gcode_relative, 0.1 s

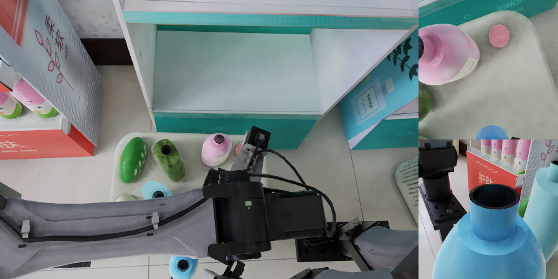R -32 16 114, 51 84 -17, 86 -51 4, 59. L 99 -63 148, 41 -8 -91, -35 -94 -7, 28. Camera 5 9 703, 31 -6 -95, -2 -100 5

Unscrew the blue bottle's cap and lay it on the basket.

T1 G91 G1 X0.0 Y0.0 Z0.0 A0.0 B0.0 C0.0 S18.8
T2 G91 G1 X-5.5 Y0.4 Z-19.5 A0.5 B0.6 C-2.8 S0.0
